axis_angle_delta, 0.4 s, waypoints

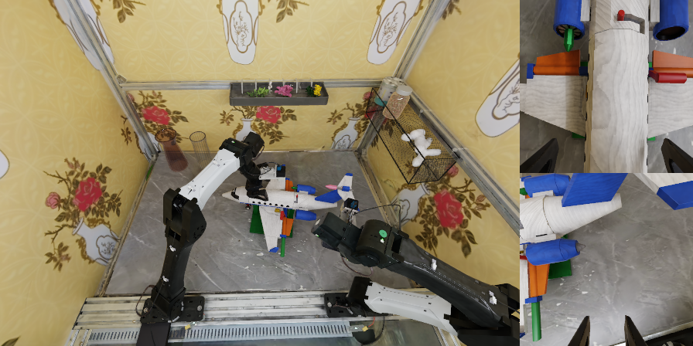R 159 -221 221, 56 -10 -82, -31 -95 -10, 30. L 362 -16 190, -4 -49 -87, -99 13 -3, 89. Camera -109 17 849, 64 -1 -77, -2 -100 0

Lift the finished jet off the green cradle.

right position: -1.2 -8.0 1.0; rotation: -0.94 0.35 -0.04 7.2; gripper: 3.0
left position: -0.8 -0.2 -0.4; rotation: -0.04 0.91 -0.40 2.3; gripper: 9.0
